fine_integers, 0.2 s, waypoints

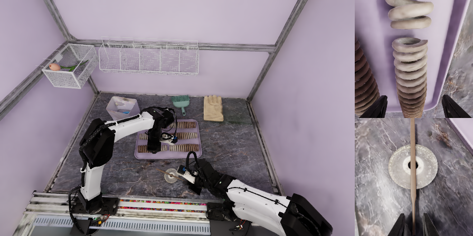R 124 -107 23, 21 60 -77, 94 -35 -2, 25. L 288 68 64, -3 12 -99, -100 -7 2, 70. Camera -107 -62 824, 62 1 -79, 4 -100 1
12385,-10717,2258,-21660,-14902,-7648,2471,28828,6842,6409,-22427,20959,1633,6966

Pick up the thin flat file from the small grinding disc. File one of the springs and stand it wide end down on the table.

12688,-9861,1576,-21159,-14782,-8356,2418,29177,6757,3629,-22470,20911,1250,6930
